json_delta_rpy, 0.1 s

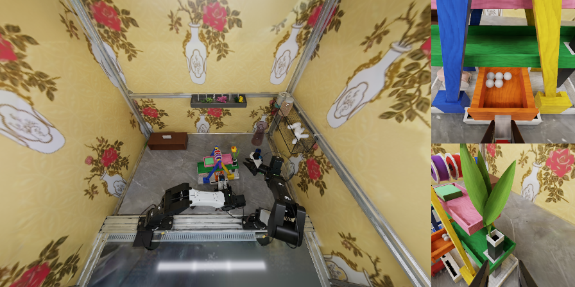R 307 -245 196, 62 74 -24, 77 -63 5, 30. L 213 -82 97, 90 13 -43, 15 -99 1, 15. Camera -134 -53 893, 65 0 -76, 0 -100 -1

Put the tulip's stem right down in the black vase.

{"left": {"position": {"x": 2.5, "y": -0.3, "z": -0.1}, "grip": 0.00}}
